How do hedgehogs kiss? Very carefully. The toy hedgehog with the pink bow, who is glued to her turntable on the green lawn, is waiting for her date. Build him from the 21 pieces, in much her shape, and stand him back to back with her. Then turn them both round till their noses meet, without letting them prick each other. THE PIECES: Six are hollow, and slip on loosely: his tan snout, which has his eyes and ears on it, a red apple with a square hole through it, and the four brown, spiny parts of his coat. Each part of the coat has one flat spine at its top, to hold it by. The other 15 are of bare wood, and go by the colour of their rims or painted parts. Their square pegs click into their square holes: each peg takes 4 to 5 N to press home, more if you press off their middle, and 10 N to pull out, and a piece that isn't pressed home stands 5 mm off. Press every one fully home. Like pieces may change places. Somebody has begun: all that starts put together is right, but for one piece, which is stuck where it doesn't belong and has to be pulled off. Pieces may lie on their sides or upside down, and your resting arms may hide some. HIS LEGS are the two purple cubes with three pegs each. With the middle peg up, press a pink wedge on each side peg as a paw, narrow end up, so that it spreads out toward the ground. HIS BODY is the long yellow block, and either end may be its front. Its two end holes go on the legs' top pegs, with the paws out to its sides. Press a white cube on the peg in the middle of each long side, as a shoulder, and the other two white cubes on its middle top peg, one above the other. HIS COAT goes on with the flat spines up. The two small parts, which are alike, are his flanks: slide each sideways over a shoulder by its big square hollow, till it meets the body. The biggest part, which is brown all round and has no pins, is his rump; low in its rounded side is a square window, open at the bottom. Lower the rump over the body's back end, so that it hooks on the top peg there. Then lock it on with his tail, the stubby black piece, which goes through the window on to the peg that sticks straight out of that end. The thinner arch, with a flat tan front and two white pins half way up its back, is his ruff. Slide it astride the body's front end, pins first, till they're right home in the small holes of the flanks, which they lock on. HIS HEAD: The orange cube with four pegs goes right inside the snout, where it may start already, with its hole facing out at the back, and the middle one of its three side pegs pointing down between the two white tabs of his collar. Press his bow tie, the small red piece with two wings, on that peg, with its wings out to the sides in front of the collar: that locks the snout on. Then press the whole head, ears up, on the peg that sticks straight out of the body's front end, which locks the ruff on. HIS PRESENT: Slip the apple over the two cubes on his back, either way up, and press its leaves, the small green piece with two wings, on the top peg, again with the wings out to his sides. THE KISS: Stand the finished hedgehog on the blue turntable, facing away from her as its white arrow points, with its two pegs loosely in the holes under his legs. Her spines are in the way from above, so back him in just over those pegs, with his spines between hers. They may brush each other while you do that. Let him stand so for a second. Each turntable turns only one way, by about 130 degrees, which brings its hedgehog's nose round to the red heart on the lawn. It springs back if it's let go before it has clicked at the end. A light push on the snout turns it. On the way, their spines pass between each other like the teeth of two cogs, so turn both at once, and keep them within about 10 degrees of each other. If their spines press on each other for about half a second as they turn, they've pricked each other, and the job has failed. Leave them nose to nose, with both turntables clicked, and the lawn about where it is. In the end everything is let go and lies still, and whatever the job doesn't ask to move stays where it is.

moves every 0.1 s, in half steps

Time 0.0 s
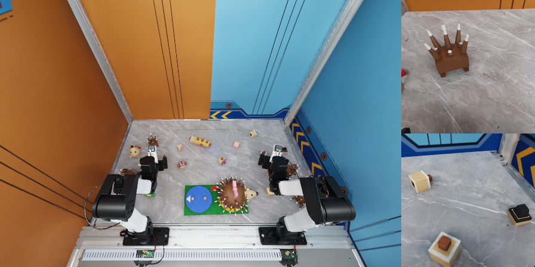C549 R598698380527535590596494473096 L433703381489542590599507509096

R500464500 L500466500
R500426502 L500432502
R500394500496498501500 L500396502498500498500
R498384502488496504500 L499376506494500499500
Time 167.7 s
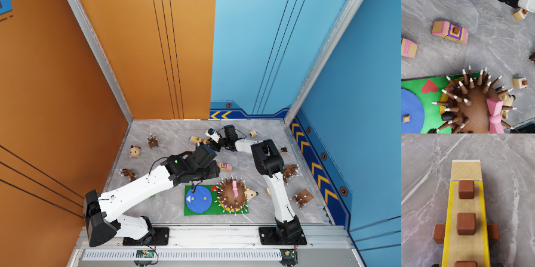C549 R506717414419550531536500593036 L512665337548578539587450494056

R500498498500498500460
R500500498500500500470
R500498498500500500470
R500498498500500500470
R501470496498498500490 L489504506492500489500
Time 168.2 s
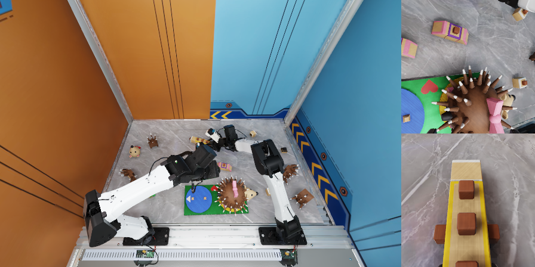C549 R506717414419550531536500593031 L512665337548578539586450494056

R503440494 L477508511487500478500
R503428494 L477506511486502474500
R508412471494494503490 L484498512488504467500
R511394450493492507490 L495494509487508463500
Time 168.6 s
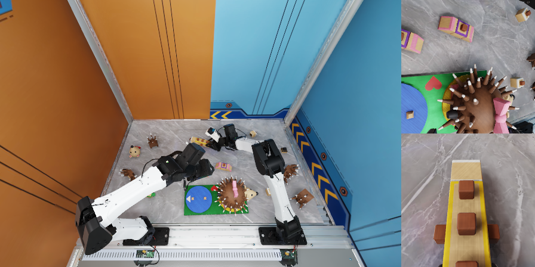C549 R507714412420552528536504593031 L506668339554576535581442501056

R512386438493490509490 L495496509487510463500
R514396421493488511490 L495494509487510463500
R518416413491486509490 L497492506487512461500
R522436406489488510490 L495490507489512461500
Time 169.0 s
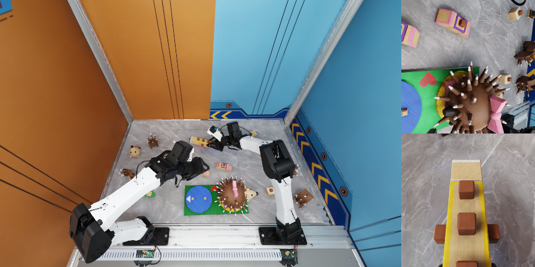C549 R508703402416550522530509595031 L501670341565571528572431508056

R521444404487488510490 L493490507488512459500
R523442404489488510490 L495488505488512459500
R522436408491488511490 L495486505488512459500
R522432408491486511490 L495486505488512459500
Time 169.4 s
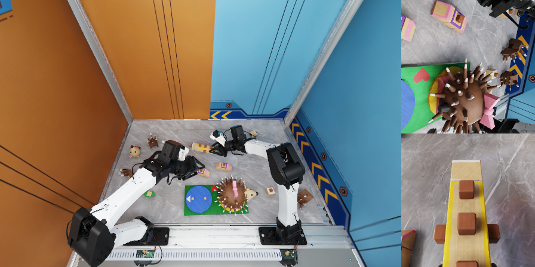C549 R511700390414550515526516595031 L498672343574563523562422514056

R522432406491486511490 L493486505488512459500
R523436404489486512490 L491486505488512459500
R520450425493490509490 L498484502494512469500
R520452425493490509490 L498488502492512469495
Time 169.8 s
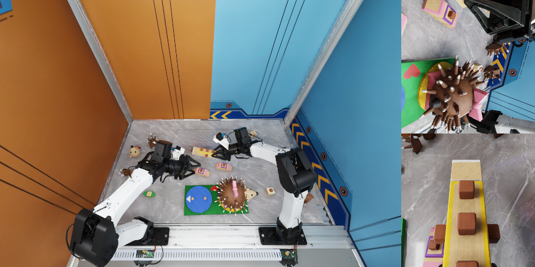C549 R513692377412546508520523595031 L494672344584551519548414519055

R521454418491488509490 L494492503489512467495
R525450402487486508490 L485500508485510464500
R520454423491488507490 L491500505488508471500
R518454425493488509490 L496494503490510471500
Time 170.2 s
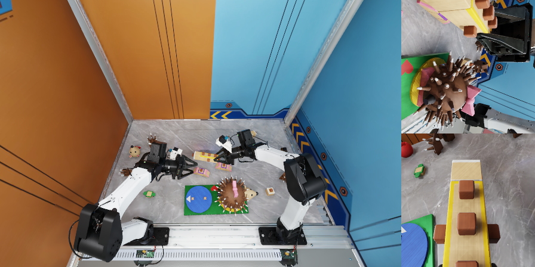C549 R515688368411545502516528595031 L491674345589543516538411524052

R520462421493488509490 L496490501492510471500
R522464408489488508490 L489494506488508469500
R522458408489486510490 L485498506486506472500
R517462429493488509490 L492494501491508475500
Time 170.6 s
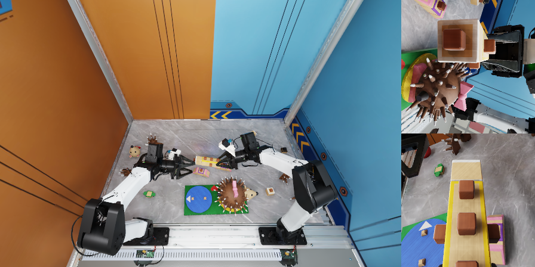C549 R518683358409542496511533594031 L489674347594533513528409529052

R515468433493490509490 L492492501491508475500
R514476438493490507490 L490492501490508473500
R516476437493490505490 L486496504489506475500
R513472444495490507490 L488496502489506477500
